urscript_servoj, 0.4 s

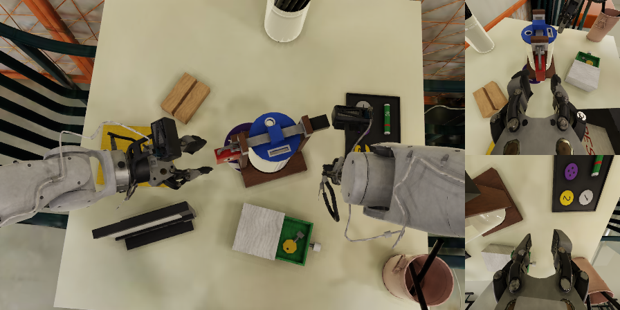R joints 42 -69 -75 -113 77 24 -1, 390 -233 95, 27 -2 -96, -2 -100 1, 41. L joints 15 -39 21 -98 33 -12 18, 389 49 136, 29 -89 -35, -95 -32 1, 38. Camera 215 -20 915, 23 2 -97, 7 -100 0
servoj([0.7265, -1.1967, -1.3052, -1.9786, 1.3424, 0.4263, -0.0157]) # right
rq_move(168) # right
servoj([0.2696, -0.6721, 0.3721, -1.7123, 0.5778, -0.2024, 0.3149]) # left
rq_move(173) # left

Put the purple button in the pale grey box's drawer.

servoj([0.6734, -1.2210, -1.3757, -1.7563, 1.1628, 0.2538, 0.1933]) # right
rq_move(167) # right
